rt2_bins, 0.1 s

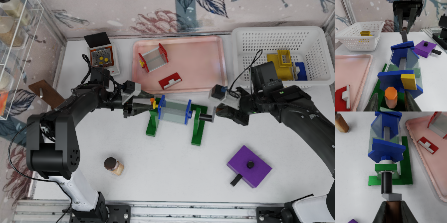R 311 -94 166, 15 68 -72, 98 -22 0, 20. L 354 134 150, 4 -97 -24, -100 -3 -1, 35. Camera -11 7 905, 40 8 -91, 2 -100 -8

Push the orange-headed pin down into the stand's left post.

0 124 129 127 128 128 128 230 128 128 128 128 128 128 158
